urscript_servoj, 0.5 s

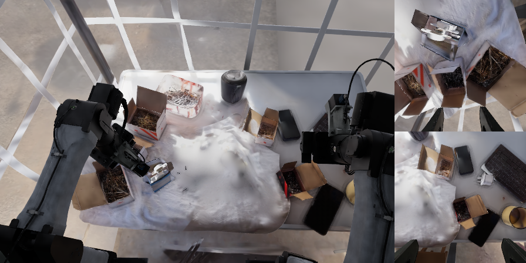R joints -14 77 97 -84 -5 -11, 272 -301 303, 45 -2 -89, -2 -100 1, 92. L joints -9 91 93 -88 1 117, 281 206 211, 7 -3 -100, -82 57 -8, 41. Camera -6 -19 903, 47 2 -88, 2 -100 -2
servoj([-0.2434, 1.3376, 1.6923, -1.4628, -0.0914, -0.1994]) # right
rq_move(0) # right
servoj([-0.1514, 1.5826, 1.6154, -1.5272, 0.0146, 2.0342]) # left
rq_move(142) # left

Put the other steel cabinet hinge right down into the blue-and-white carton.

servoj([0.1139, 1.6510, 1.6982, -1.5425, 0.2139, 1.9181]) # left
